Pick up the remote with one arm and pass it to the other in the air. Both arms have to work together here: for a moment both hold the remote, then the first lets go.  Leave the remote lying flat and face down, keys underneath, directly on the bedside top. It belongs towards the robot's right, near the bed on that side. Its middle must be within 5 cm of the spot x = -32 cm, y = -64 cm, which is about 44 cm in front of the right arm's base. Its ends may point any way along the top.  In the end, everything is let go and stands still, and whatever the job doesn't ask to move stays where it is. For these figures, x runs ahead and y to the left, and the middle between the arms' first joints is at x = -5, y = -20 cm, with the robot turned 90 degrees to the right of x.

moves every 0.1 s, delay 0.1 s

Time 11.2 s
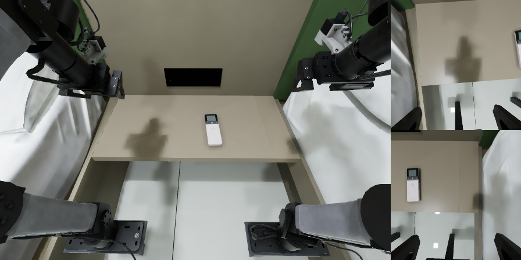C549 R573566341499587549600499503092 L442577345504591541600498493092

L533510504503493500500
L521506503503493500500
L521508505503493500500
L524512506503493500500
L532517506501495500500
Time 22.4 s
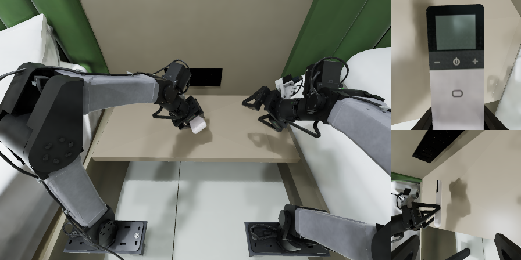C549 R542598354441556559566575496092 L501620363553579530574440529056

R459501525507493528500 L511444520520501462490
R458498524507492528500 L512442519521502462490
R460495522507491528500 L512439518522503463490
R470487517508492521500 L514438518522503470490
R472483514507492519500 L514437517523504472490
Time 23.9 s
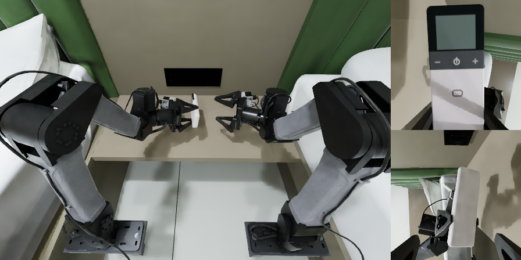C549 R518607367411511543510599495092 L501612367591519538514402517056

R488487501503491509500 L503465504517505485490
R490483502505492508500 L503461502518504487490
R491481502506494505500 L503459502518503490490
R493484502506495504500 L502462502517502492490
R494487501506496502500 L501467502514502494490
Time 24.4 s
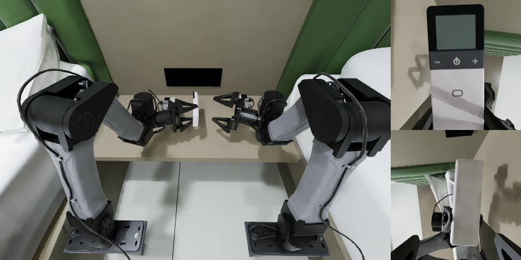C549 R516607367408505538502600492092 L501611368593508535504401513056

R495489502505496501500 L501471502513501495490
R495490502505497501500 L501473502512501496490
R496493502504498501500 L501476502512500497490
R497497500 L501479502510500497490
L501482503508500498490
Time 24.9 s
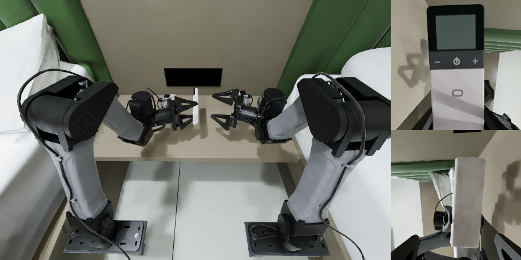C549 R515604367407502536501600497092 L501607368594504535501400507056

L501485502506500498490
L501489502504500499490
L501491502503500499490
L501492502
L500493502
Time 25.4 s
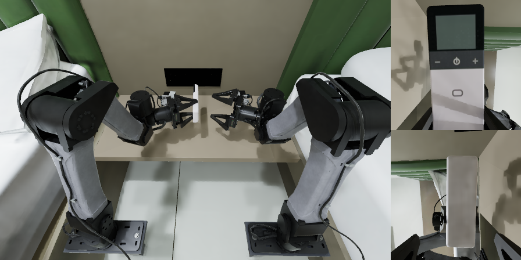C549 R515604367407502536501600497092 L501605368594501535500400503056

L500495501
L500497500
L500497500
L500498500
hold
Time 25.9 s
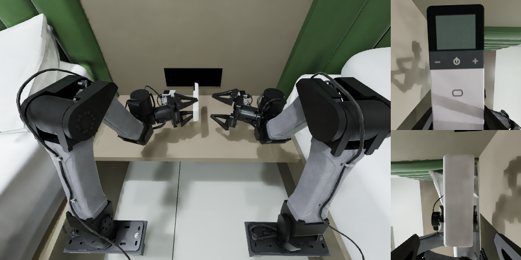C549 R515604367407502536501600497092 L502604368594500535500400502056

hold
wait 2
R498500505
R495500510500499499500
R489501518
R485505523497499498500
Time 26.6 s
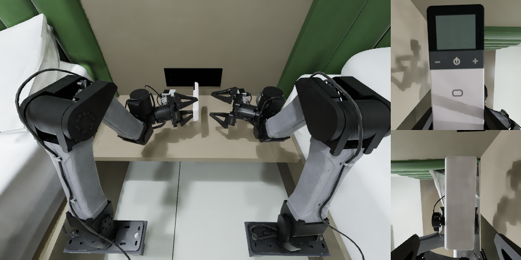C549 R513602370406500534500600500092 L502604368594500535499400501056

R482509524496500498500
R482511525495501497500
R489512519495502497500
R490512517495503497500
R490512515496503497500
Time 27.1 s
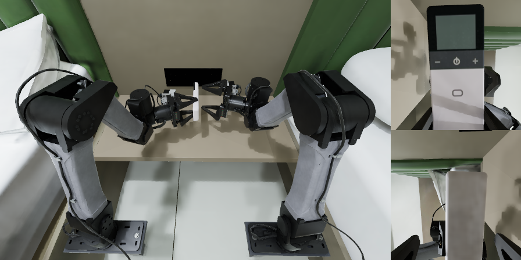C549 R506602377405502531502600499092 L502604368594500535499400501056

R489512515496502498500
R490511513496502498500
R493511511497503498500
R494509509497503498500
R494509509497503498500
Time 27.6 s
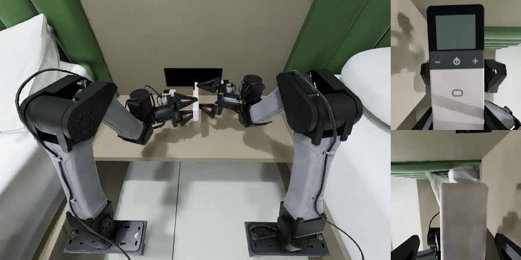C549 R501603381405503531502600498092 L502604368594500535499400501056

R494509508497503498500
R494509508498503498500
R496509507498502498500
R498509506498502498500
R500509506498502498500
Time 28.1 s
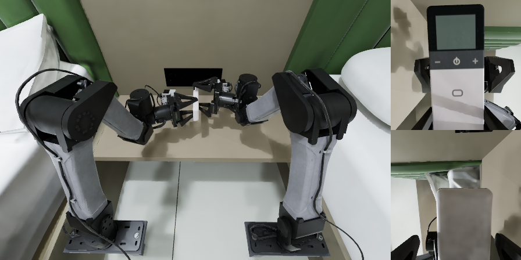C549 R499603382405503531503600498092 L502604368594500535499400501056

R501509505498503499478
R501508504498502499478
R501508504498502499489
R501507503498502499500
R501505503
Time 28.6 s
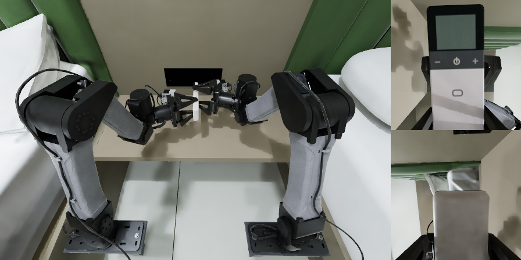C549 R499604383405504532503600497071 L502604368594500535499400501056

R501504502
R500503501499501499471
R500502501500500499471
R500501500500500499486
R500501500500500500487
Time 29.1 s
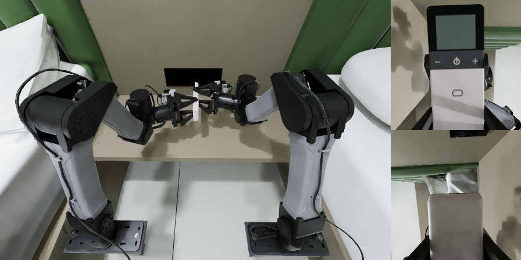C549 R499605383406505533504600495056 L501604368594500535499400502056

R500501500500500500487
R500501500501500500487
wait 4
L500500500500500501525
L500500500500500501525
L500500500500500501517
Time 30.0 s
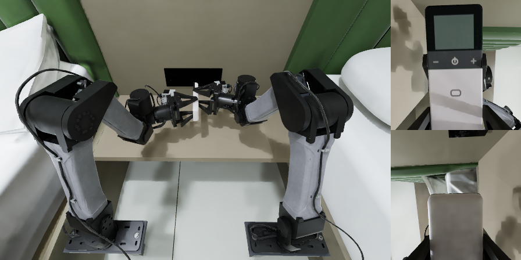C549 R499607383406506533505600495056 L501603368594500535499400501079

R500493499 L500503499
R500492499 L500503499
R500492499 L500503499
R504492499 L497502498499500500513
R508493499 L495502497499500500513
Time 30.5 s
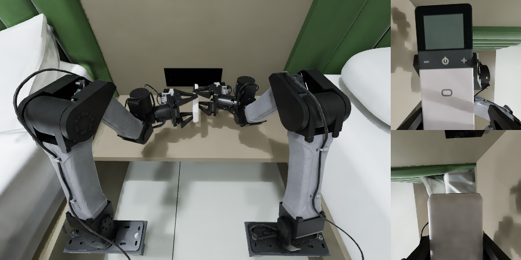C549 R499607383406506533505600495056 L501603368594500535500400501085

R519494499501502497490 L487502494500500500507
R528494498502504494490 L480502491
R539495499502507487490 L474504488
R544495497503509482490 L473505485
R544499495503510478490 L476505484
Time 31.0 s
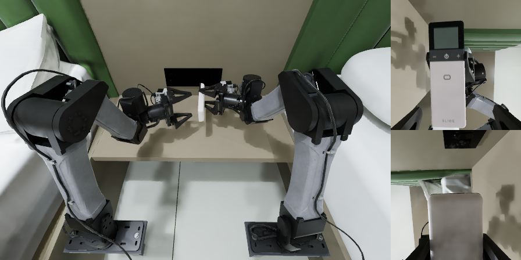C549 R508605385409513539513599498056 L494603368593501536500400502092

R543507494501510475490 L478503483
R544515494498509473490 L483502484
R545518494497508472490 L487501486
R545513496498506472490 L492501488
R545506497500505472490 L495502489
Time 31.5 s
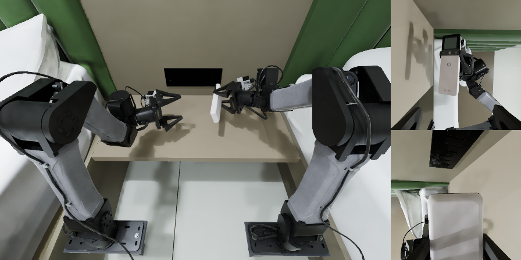C549 R524610386423540550544590495056 L487603365593501536500400502092

R544503497500503472490 L498502491
R544503496499503472490 L498503492
R544505496498502472490 L499503493
R544506495497501472490 L499503493
R544508495496499472490 L499502495
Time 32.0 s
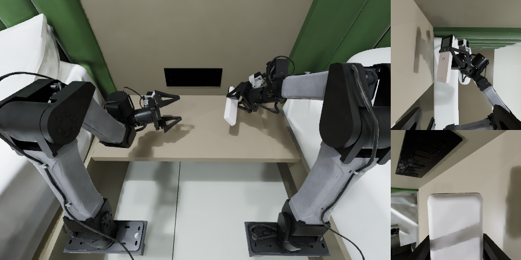C549 R539615387444563553571570492056 L487603363594500535500400501092

R544511496495499472490 L499501497
R542518495493498472490
R542526495490498472490
R540534494488497473490
R540536493487497473490
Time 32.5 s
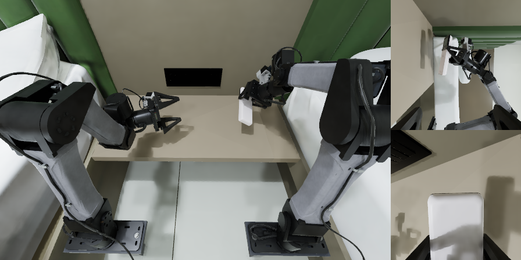C549 R553618390468580551591541493056 L486603362594500535500400500092

R538537493487496473490
R537536494487495473490
R532536494487495476490
R527534493487495478490
R519525491489496484490
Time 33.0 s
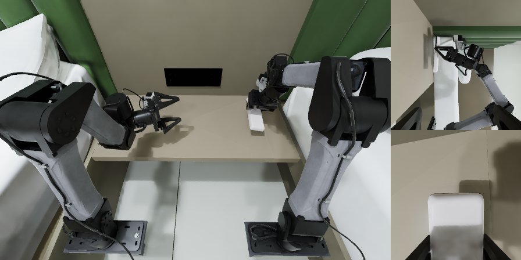C549 R564632390491591540599511496056 L486603362594500535500400500092

R515522491491497489490
R510519492493498493490
R507519494494499495490
R505516494495499497490
R504514495496500498490
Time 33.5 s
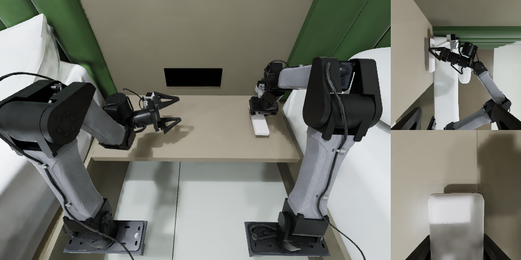C549 R568638389499594534600501499056 L486603362594500535500400500092

R503513496497500499490
R503515496497500499490
R503517495497500499490
R503519494496500499490
R503520492496501500490
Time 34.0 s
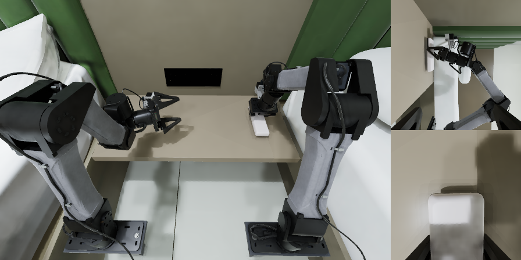C549 R568639391500593536600500500056 L486603362594500535500400500092

R502519490495501500490
R502518489495501500490
R502516489495501500490
R502516488495501500490
R502516488495501500490
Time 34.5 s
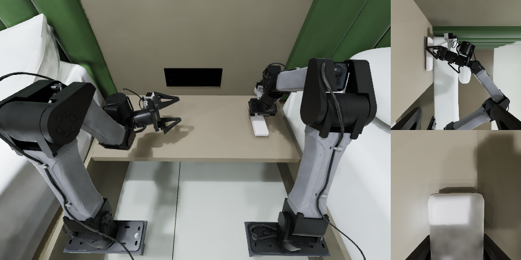C549 R568640391500593536600500500056 L486603362594500535500400500092

R502516487494501500490
R502513489495501500490
R502508493497501500490
R501507493497500500490
R500506494497500500490
R500506494497500500490
R500506494
R500506494
R499505495
R500502497497500501525
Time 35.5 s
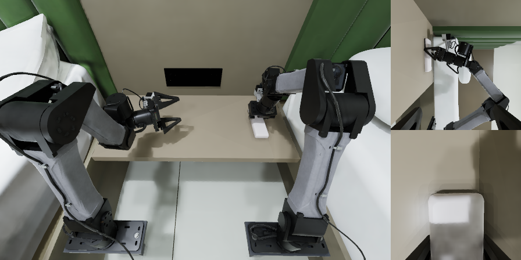C549 R568643390501594534600499500056 L486603362594500535500400500092

R500499499497500501525
R499494497497500501530
R498489496498500501513
R498477492498499501507
R498465489
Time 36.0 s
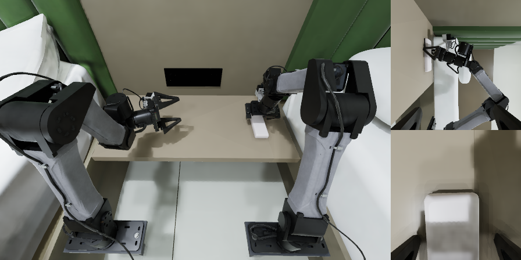C549 R569643390501594534600499499092 L486603362594500535500400501092

R498454484
R498443484
R498437492504499500500
R498437497506499500500
R499447501506499500500
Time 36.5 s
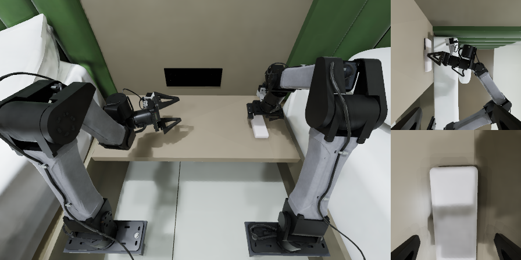C549 R569635382501596527600500499092 L486603362594500535500400501092

R500455503506500500500
R500461505506500500500
R500463507507500500500
R500462509508500500500
R500462510509500500500
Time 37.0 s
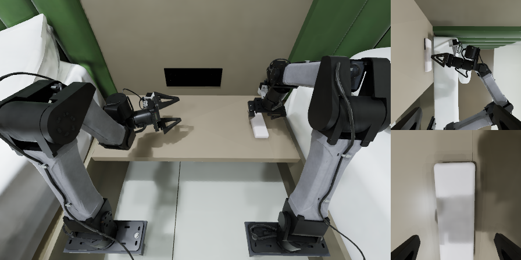C549 R569633380500597525600500499092 L486603362594500535500400501092

R500462510509500500500
R500462510509500500500
R500466510508500500500
R500477507506500500500
R499492502
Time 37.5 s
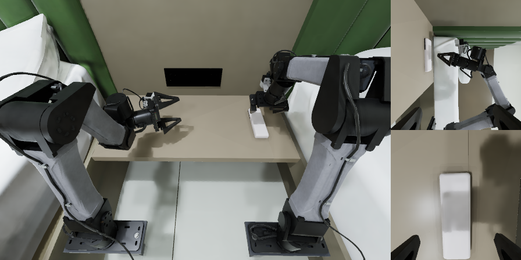C549 R569623383501594533600499499092 L486603362594500535500400501092

R499503498
R499506498
R499505499
R499505499
R499505499
R500505499
R500505499
R499505499
R499504499
R499504499
R500504499
R500504499
R500504499
R500504499
R500503500
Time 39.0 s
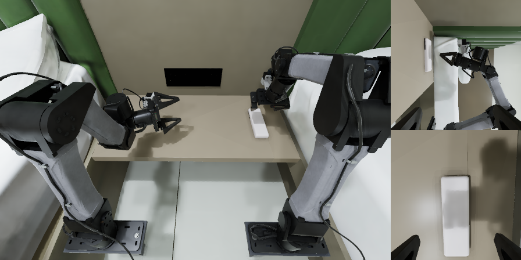C549 R569623383501595532600499499092 L486603362594500535500400501092

R500502501
hold
hold
hold
hold
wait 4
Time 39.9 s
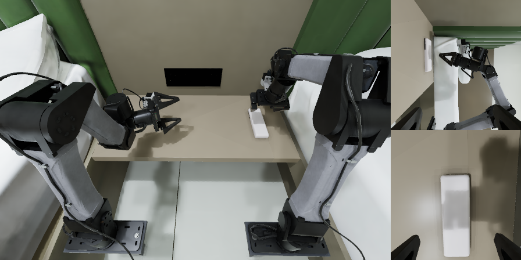C549 R569624382501595532600499499092 L486603362594500535500400501092

hold
hold
hold
hold
hold
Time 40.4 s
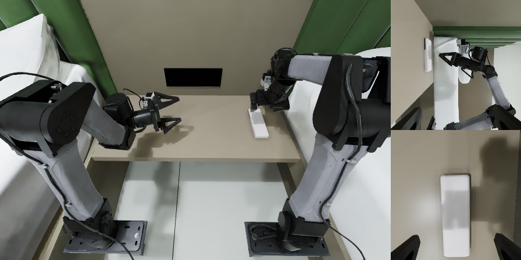C549 R569624382501595532600499499092 L486603362594500535500400501092

done
